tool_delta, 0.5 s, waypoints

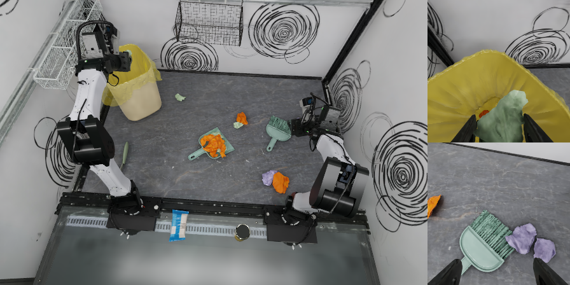R 360 807 545, -16 65 75, 98 0 20, 72. L -348 639 722, 8 56 82, 100 0 -10, 45. Camera 945, 1 88 48, 100 -1 0

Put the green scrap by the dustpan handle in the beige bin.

R500500500500500500501 L495498503500498500455
